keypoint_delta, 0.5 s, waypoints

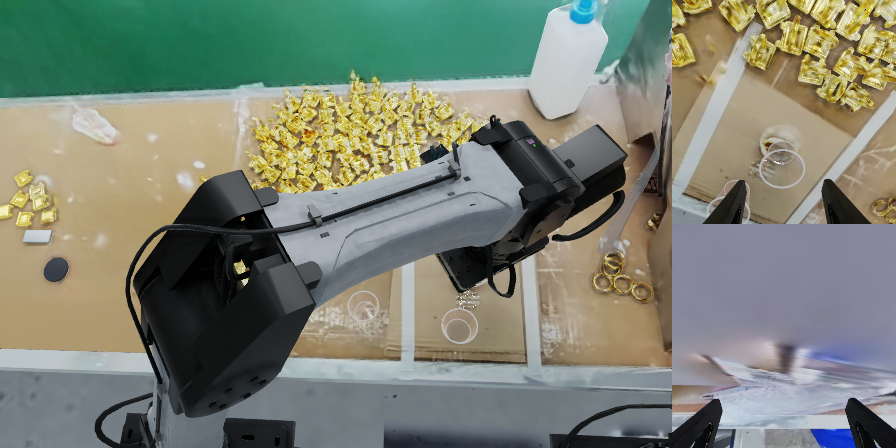R 543 463 80, 7 54 84, 100 -5 -5, 95. L 82 631 226, -5 99 15, 89 -2 45, 57. Camera 696, -12 91 40, 99 13 0

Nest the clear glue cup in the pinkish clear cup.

R500500500 L503532495499500504491498500
